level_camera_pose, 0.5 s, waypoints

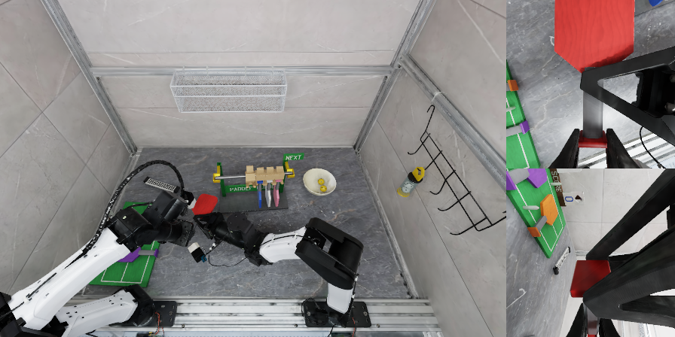R -186 714 375, -89 12 44, -11 -99 5, 12. L -207 704 326, 23 90 37, 94 -10 -33, 25. Camera 890, 0 77 64, 100 0 0
R454679344411512544489401505012 L448676332523590537594490467025

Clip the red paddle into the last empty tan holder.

R470682347421512560510406533000 L449676331523590537594490467000
